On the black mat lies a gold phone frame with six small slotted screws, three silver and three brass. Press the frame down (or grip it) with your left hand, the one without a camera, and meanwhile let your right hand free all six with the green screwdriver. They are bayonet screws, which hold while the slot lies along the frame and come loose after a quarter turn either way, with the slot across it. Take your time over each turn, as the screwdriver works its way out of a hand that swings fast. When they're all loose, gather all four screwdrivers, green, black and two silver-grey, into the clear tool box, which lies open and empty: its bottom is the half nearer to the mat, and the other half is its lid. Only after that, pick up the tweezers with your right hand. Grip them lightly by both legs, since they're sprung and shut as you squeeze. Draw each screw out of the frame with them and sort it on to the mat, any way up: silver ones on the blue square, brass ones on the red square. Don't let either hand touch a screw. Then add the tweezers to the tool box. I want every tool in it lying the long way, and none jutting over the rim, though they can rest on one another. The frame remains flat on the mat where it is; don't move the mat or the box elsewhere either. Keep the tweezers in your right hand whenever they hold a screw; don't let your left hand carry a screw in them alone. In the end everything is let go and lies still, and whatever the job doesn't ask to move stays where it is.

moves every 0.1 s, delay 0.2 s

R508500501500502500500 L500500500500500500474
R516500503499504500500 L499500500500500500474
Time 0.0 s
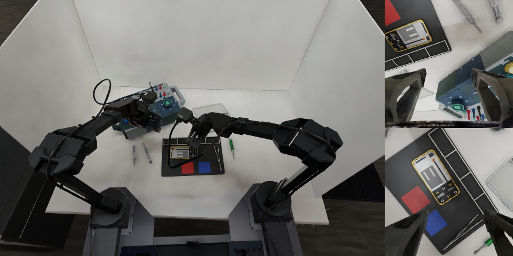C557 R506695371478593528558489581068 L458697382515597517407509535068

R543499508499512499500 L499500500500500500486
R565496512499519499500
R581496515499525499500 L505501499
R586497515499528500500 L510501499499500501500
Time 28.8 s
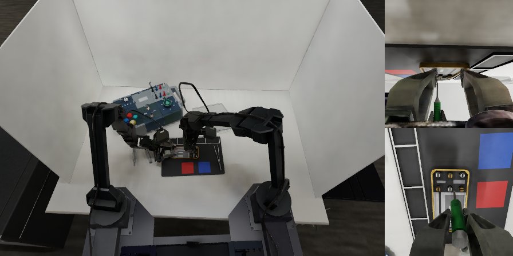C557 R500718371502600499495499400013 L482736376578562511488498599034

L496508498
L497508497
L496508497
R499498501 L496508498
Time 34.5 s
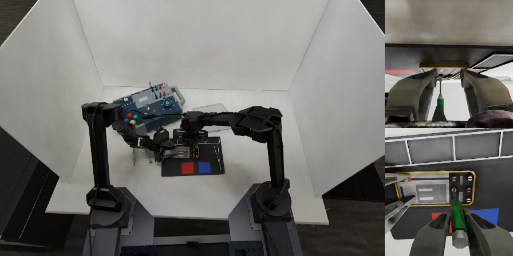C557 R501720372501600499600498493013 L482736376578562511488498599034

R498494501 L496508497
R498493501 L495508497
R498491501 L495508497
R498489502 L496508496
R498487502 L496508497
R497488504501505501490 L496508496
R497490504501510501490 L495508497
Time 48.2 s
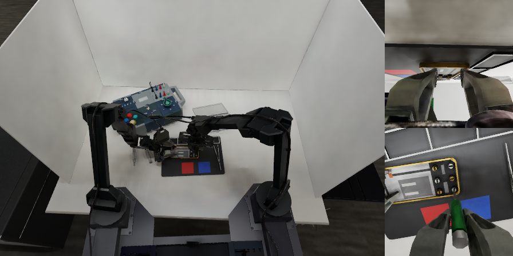C557 R508720366502600499599498484013 L482736376578562511488498599034

R498497502 L495508497
R497496502 L496508497
R497495502 L495509497
R497495503 L495509497
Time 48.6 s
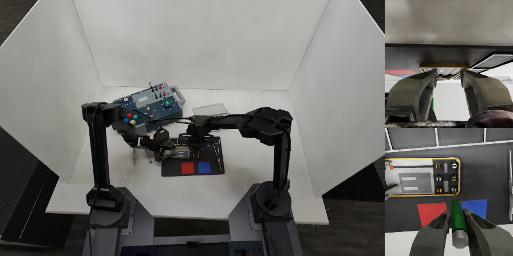C557 R508720366502600499600498493013 L482736376578562511488498599034

R497493503 L495508497
R497492504 L496508497
R497489504 L495508497
R496487504 L495508497
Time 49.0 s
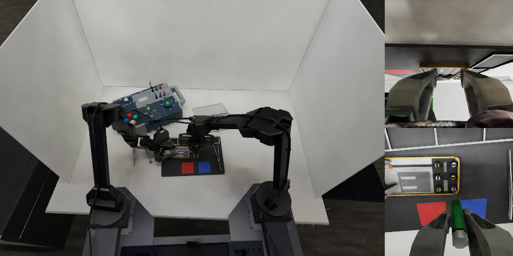C557 R508720366502600499600498493013 L482736376578562511488498599034

R496488506502506502490 L496508497
R495490507503512502490 L495508497
R493491510503530502490 L495508497
R492491513503544502490 L495508497
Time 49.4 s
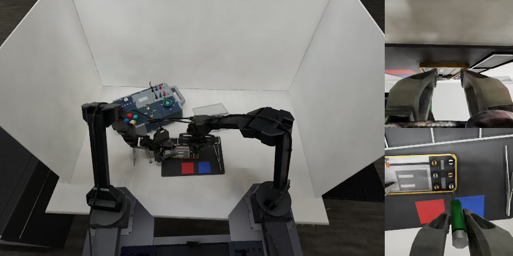C557 R509719365503600498599497489013 L482736376578562511488498599034

R492492514503552502490 L496508497
R493493514502554501490 L496508497
R493495514502555501490 L495508497
R494496513502555501490 L495508497
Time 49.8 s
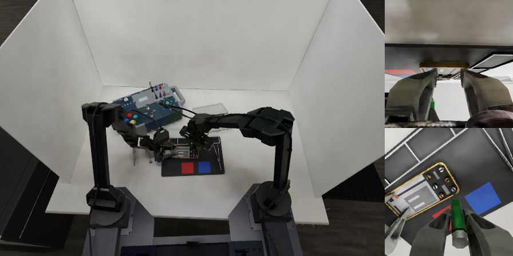C557 R507718368502600499578498437013 L482736376578562511488498599034

R493496513502550501490 L496508497
R493496512502546501490 L496509497
R497498510501529501490 L495508497
R499500508501514501490 L495508497
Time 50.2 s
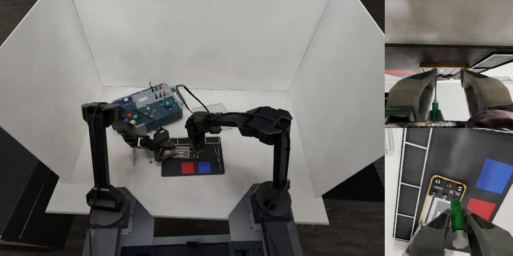C557 R506717370502600499520499402013 L482736376578562511488498599034

R501501507501505501490 L495508497
R500502505 L495508497
R500500504 L495508497
R500500503 L495508497
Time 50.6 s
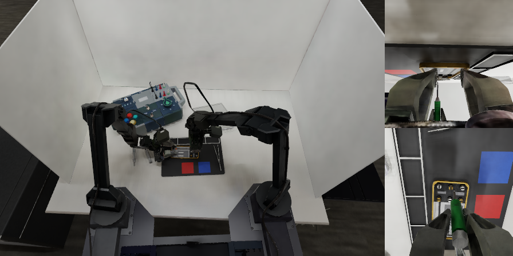C557 R506718372502600499502499400013 L482736376578562511488498599034

L495508497
L495508497
R500499502 L495508497
R500499502 L495508497
L495508497
L495508497
L495508497
L496508497
L495508497
R500500501 L495508497
R500502501 L496508497
R500503501 L495508497
R501504500 L495508497
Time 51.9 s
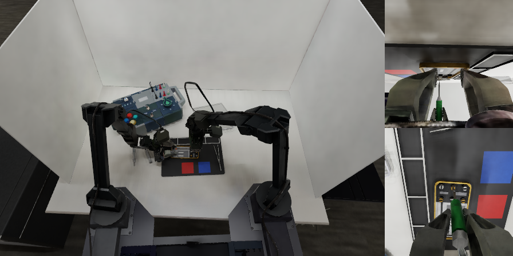C557 R506718372501600500501500400013 L482736376578562511488498599034

R501504499 L495508497
R501503499 L495508497
R501503498 L495508497
R502503498 L495508497
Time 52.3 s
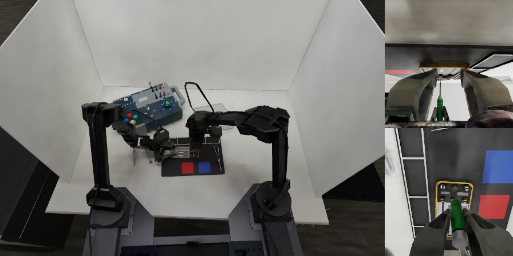C557 R506719373500600500500500400013 L482736376578562511488498599034

R502502498 L495508497
R502502498 L495508497
R502502498 L495508497
R502502498 L495508497
R502502498 L495508497
R501501498 L496508497
R502501498 L495508497
R502500498 L495508497
R501498498 L495508497
R501496498 L496508497
R501493499 L496508497
R500490499 L495508497
R496489501501502501490 L495508497
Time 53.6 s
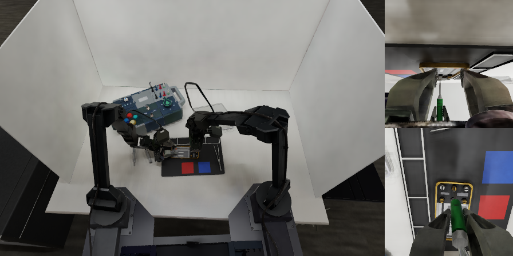C557 R506719373501600500500500400013 L482736376578562511488498599034

R492490502501503501490 L495508497
R493493502501503501490 L495508497
R494496503 L495508497
R496498502 L495508497
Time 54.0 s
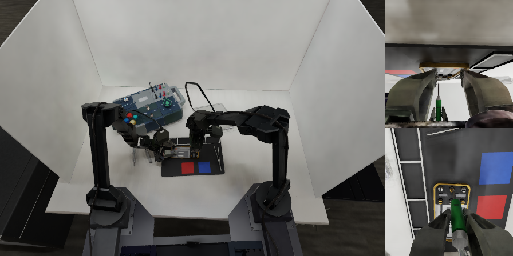C557 R507718372502600499498499400013 L482736376578562511488498599034

R497499502 L496508497
R498499501 L495508497
R498499501 L495508497
L496508497
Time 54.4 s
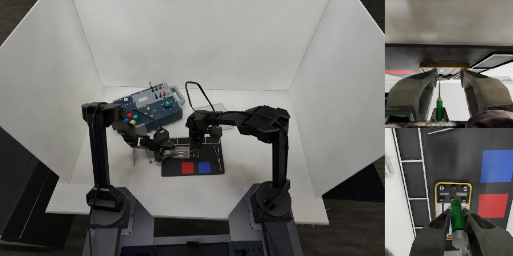C557 R506718373501600499497499400013 L482736376578562511488498599034

L495508497
R498499499 L495508497
R499499499 L496508497
L495508497
L495508497
L496508497
L495509497
R500501500 L495508497
R500502499 L495508497
R500503499 L496508497
R501504499 L495508497
R501504498 L495508497
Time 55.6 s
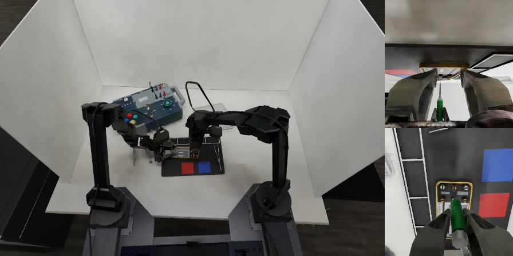C557 R506718373501600500497500400013 L482736376578562511488498599034

R501505498 L495508497
R501504499 L495508497
R500503499 L495508497
R501502499 L496508497
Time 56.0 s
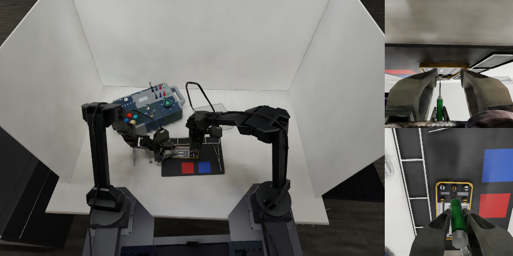C557 R506719373500600500497500400013 L482736376578562511488498599034

R501502499 L496508497
R500502499 L495508497
R500502499 L495508497
L495508497
L496508497
L495508497
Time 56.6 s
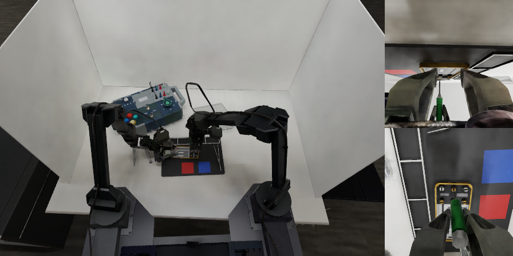C557 R506720373501600500497500400013 L482736376578562511488498599034

L495508497
R500500499500491500490 L495508497
R500500499500482500490 L495508497
R499499499500473500490 L495508497
R499499499500468500490 L495508497
R499499499500463501490 L496508497
R499499499500461501490 L495508497
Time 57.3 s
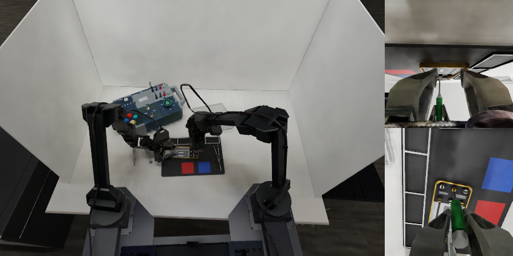C557 R506720372501600499521499402013 L482736376578562511488498599034

R500498500501459500490 L495508497
R500498500501458500490 L495508497
R500498500501458500490 L496508497
R500498500501458501490 L495509497
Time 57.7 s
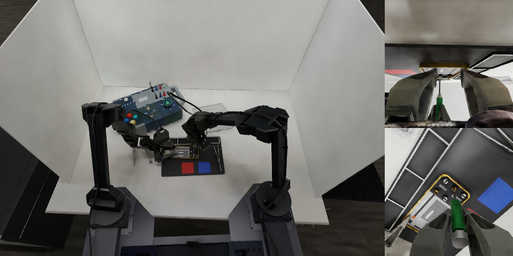C557 R506720372501600499566499425013 L482736376578562511488498599034

R500498500500461501490 L495509497
R500498501501464501490 L495509497
R500498502501470501490 L496508497
R499498502501474501490 L496508497
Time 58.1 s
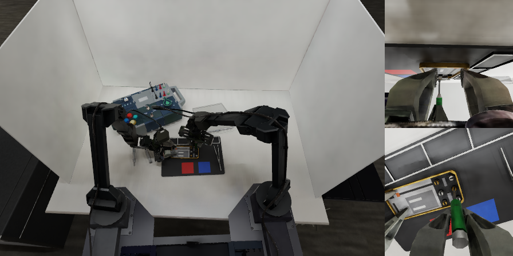C557 R507720371502600499595498469013 L482736376578562511488498599034

R499497502501484501490 L496508497
R498496502501494501490 L496508497
R498496502 L496508497
R498495503 L495508497
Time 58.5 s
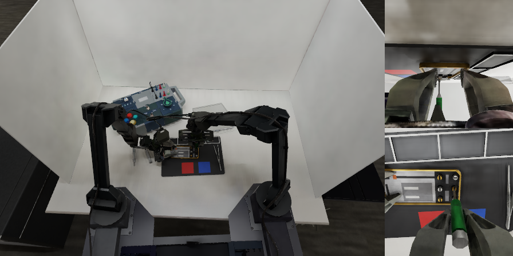C557 R508720371502600499600498496013 L482736376578562511488498599034

R498495503 L495508497
R498494502 L495508497
R497492503 L495508497
R498492503 L495508497
R497489503 L496508497
R497487504 L495508497
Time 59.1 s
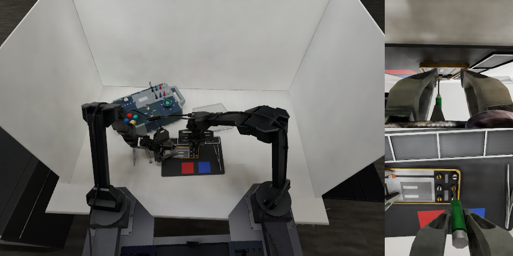C557 R508720371502600499600498496013 L482736376578562511488498599034

R496488505502504502490 L495508497
R496490506502509502490 L496507497
R494491509502525502490 L496507497
R494491511503538502490 L495507497
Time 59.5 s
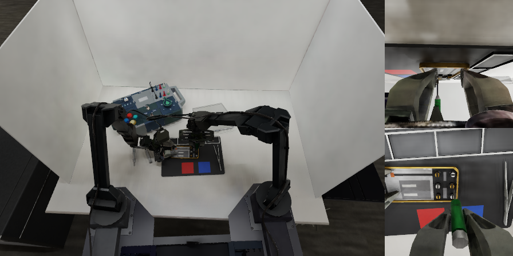C557 R508719371503600498600497493013 L482736376578562511488498599034

R493491513503546502490 L495508497
R494493513503548501490 L496507497
R494493515502550501490 L496507497
R495495515502550501490 L495508497
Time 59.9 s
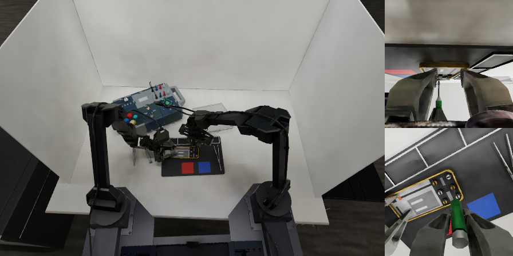C557 R507718372502600498585497447013 L482736376578562511488498599034

R497496514502550501490 L495507497
R496496513502549501490 L496507497
R497496512501543501490 L495508497
R497496512501537501490 L495508497
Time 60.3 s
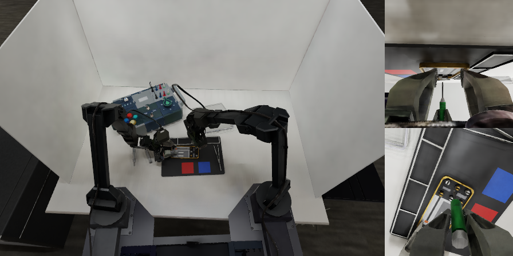C557 R506718374501600499534498406013 L482736376578562511488498599034

R499498510501522501490 L495507497
R501500508502510501490 L495507497
R501500507502503501490 L495507497
R503502505 L495508497
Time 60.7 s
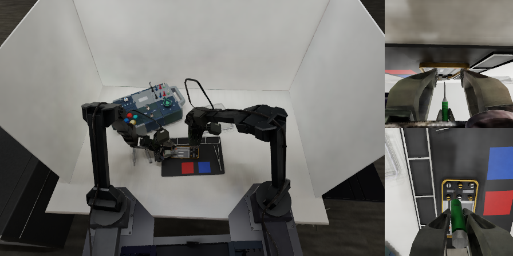C557 R505718376501600499495499400013 L482736376578562511488498599034

R503502503 L496508497
R503501503 L496507497
R503500503 L495507497
R503499502 L495508497
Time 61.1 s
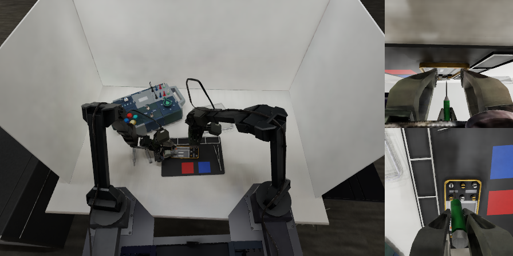C557 R505718377500600500494500400013 L482736376578562511488498599034

R502499503 L495508497
R502499503 L495507497
R501499502 L496507497
R501499502 L495508497
L495507497
L496508497
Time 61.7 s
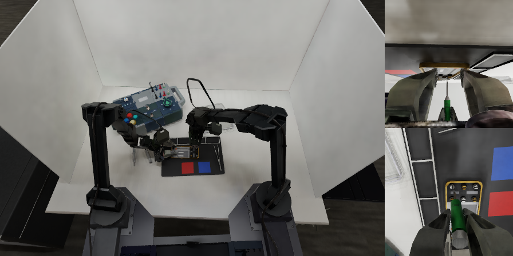C557 R506719377500600500493500400013 L482736376578562511488498599034

R500500501 L496508497
R501502501 L495508497
R501503501 L495508497
R502504500 L496508497
R502504499 L495508497
R502505498 L495508497
R502504498 L495508497
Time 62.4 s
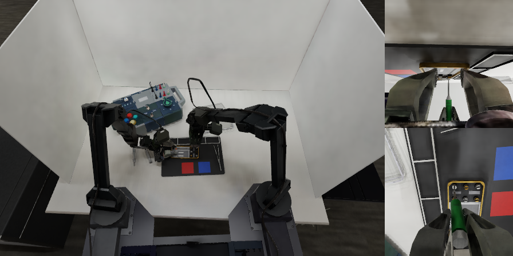C557 R506719378500600501493501400013 L482736376578562511488498599034

R502503498 L496508497
R501503498 L495508497
R501503498 L495508497
R501502499 L495508497
L495508497
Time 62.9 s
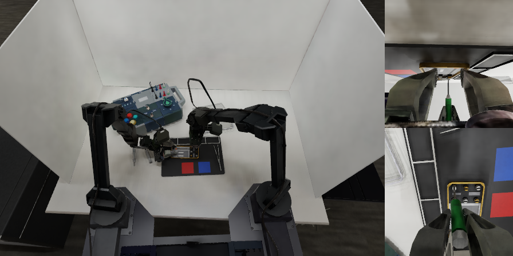C557 R506719378500600500493500400013 L482736376578562511488498599034

L496508497
L495508497
L495508497
R500500500500491500490 L495508497
R500500500500482500490 L495508497
R500500500500474500490 L496508497
R500500499500469500490 L495508497
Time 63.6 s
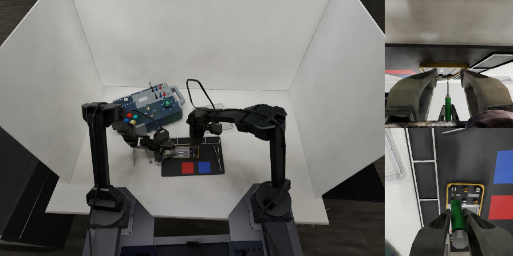C557 R506720378500600500501500400013 L482736376578562511488498599034

R500499499500464500490 L495508497
R500499499500461500490 L495508497
R500499500500460500490 L495508497
R501498500500459500490 L495508497
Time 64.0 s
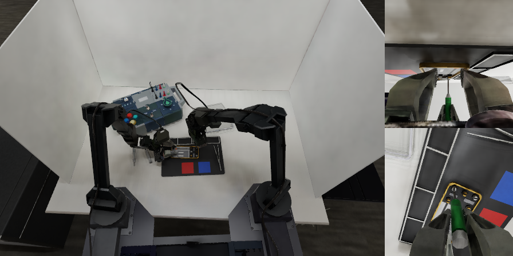C557 R507720377500600500542500409013 L482736376578562511488498599034

R501499500500459500490 L496508497
R501498500500460500490 L496508497
R500498500500462500490 L495508497
R500498501501465501490 L495508497
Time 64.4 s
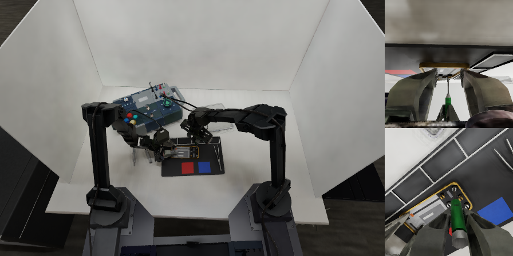C557 R507720377501600499583499445013 L482736376578562511488498599034

R500498501501470501490 L495508497
R500498501501474501490 L495508497
R499497501501485501490 L495509497
R499497502501495501490 L495509497
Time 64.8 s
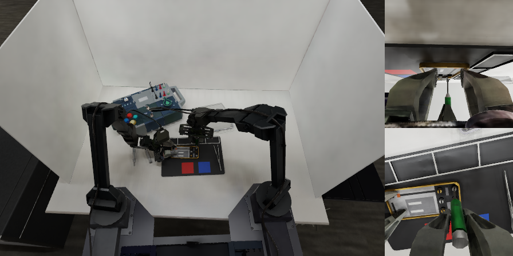C557 R508720377501600499599498486013 L482736376578562511488498599034

R498496502 L496509497
R498496502 L496508497
R498495502 L496508497
R498494502 L496508497
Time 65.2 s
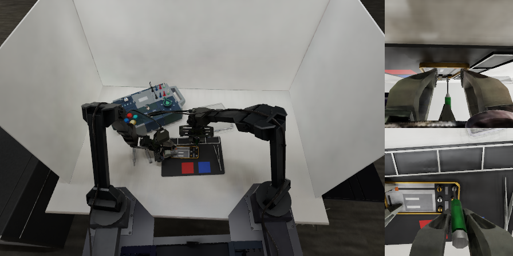C557 R508720377502600499600498495013 L482736376578562511488498599034

R498493502 L495508497
R498492502 L496508497
R497489502 L495508497
R497487503 L495508497
R497482503 L495508497
R496477504 L495508497
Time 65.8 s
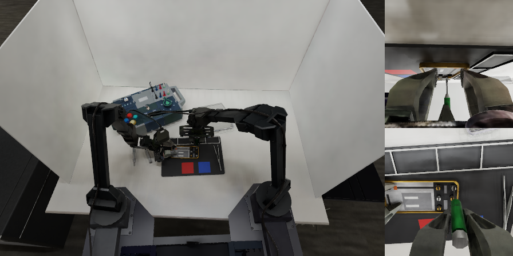C557 R508719376502600498600498495013 L482736376578562511488498599034

R495474505 L495508497
R495473505 L495508497
R494479506502500502490 L495508497
R493484506502500502490 L496508497
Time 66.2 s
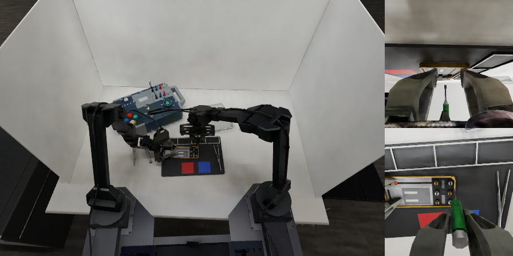C557 R509715376503600498600497495013 L482736376578562511488498599034

R493489506502500502490 L496508497
R493490505503500503490 L495508497
R493490505503500503490 L495508497
R494491505503500503490 L495508497
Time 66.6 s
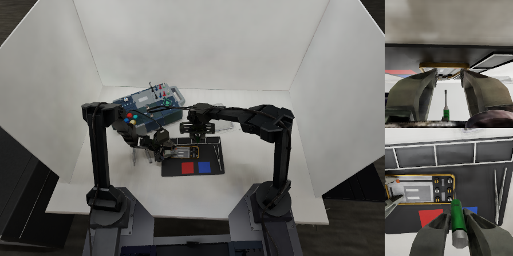C557 R509713376504600497600496495013 L482736376578562511488498599034

R495493504 L495508497
R497495504 L495508497
R498497502 L495508497
R499498501 L496508497
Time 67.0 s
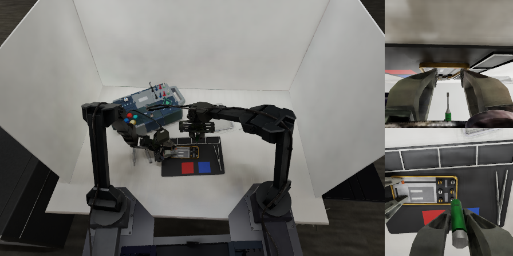C557 R508711377501600499600499494013 L482736376578562511488498599034

L496508497
L495508497
L495508497
R503497503500503498490 L495503497
R505494505500506497490 L496497497
R516495517503520491490 L495478497
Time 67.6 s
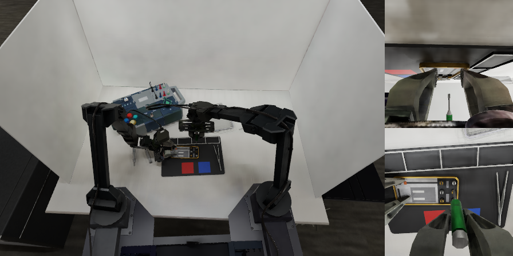C557 R508710377501600500600499494013 L482736376578562511488498599034

R527498528505533486490 L495459497
R536502535508541482490 L488454498510505507500
R540505538509543480490 L477460498519509513500
R540505538513544479490 L461478497530518524500
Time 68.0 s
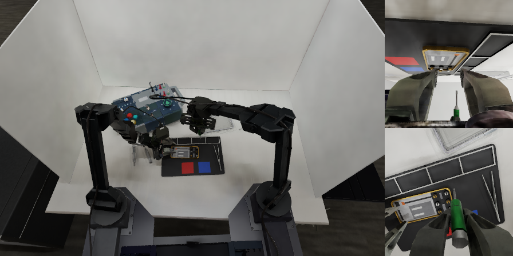C557 R513707384512599504593490465013 L481728375575565510489498599034

R540504538516544479490 L449491498538525532500
R540504537519543479490 L442498498539529537500
R540504537521541479490 L439499498537530539500
R532513528517531483490 L439500497533533541500
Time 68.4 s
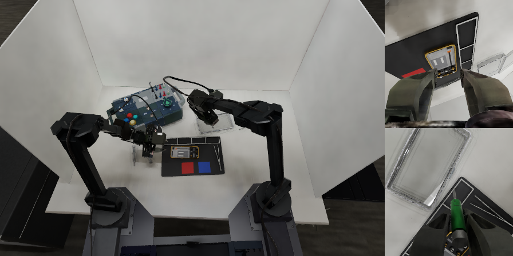C557 R525707398536593508555486418013 L469721374556580521520463591034

R523520520513521487490 L439500497529533543500
R514531510506510492490 L439501496524534544500
R508537503502504495490 L440501496520534545500
R505530500 L449510496514530541500
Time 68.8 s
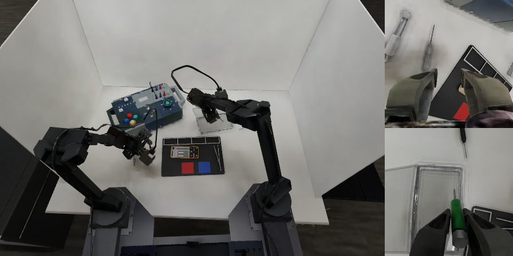C557 R534711408554583510520499402013 L448720373521590539575459553034

R504521499 L458517497509526537500
R505512498 L476527496505517522500
R505508498 L490532496502508509500
R505505498 L497527496500504502500
